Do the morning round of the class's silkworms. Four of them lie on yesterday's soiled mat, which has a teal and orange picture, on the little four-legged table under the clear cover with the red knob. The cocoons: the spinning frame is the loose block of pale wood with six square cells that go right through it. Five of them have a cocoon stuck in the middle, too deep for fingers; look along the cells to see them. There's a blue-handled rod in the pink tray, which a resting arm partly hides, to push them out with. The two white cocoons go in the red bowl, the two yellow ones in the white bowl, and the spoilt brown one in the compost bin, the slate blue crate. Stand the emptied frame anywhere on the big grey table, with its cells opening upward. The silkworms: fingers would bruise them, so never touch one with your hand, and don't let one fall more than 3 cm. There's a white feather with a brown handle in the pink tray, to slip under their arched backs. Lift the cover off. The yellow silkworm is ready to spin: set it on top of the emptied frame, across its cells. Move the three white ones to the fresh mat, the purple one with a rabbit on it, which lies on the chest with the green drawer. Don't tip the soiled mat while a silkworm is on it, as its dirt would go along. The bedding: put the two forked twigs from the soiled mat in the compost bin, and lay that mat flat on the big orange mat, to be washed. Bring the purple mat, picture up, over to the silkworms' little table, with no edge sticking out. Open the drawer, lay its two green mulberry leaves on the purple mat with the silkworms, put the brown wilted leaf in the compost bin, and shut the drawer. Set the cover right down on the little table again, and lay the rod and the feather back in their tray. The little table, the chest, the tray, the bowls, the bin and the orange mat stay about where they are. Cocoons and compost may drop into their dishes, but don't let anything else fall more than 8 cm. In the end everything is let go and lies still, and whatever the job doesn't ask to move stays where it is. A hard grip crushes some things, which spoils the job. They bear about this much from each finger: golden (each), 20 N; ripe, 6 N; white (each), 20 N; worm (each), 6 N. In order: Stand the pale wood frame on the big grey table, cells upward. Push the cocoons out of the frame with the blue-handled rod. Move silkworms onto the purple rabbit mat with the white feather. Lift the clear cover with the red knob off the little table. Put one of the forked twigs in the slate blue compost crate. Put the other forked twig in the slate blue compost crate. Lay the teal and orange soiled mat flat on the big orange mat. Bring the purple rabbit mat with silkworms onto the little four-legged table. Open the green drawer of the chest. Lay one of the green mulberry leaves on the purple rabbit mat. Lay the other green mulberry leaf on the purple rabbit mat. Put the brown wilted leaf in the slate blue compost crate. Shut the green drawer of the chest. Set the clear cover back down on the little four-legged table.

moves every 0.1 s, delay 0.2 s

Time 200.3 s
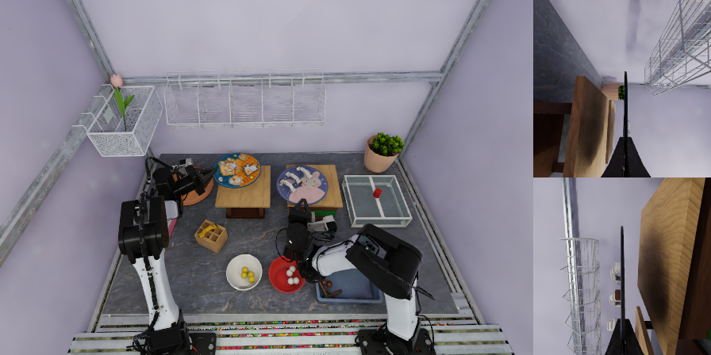C550 R528679377526502597502600498002 L451682412579500561497400504003

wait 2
L493501500499496500499
L485501501498492501499
L472502500497485501499
L459505500495478502499
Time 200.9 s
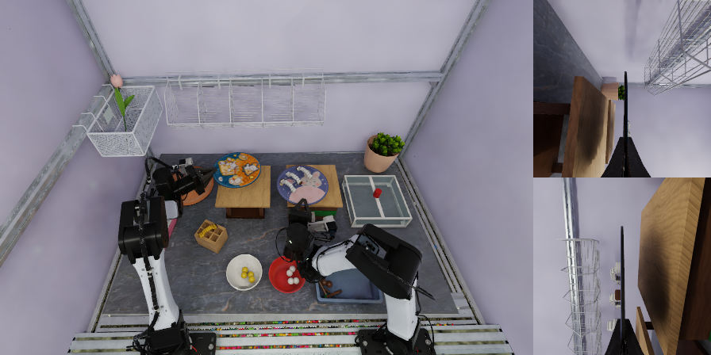C550 R528679377526502596502600498002 L450681412579500562498400503003

R493501501500498500499 L449509501494474502499
R486500503500497500499 L447512503493472502499
R474500506500495500499 L447514503493472502499
R464503508499493499499 L448515502492471502499
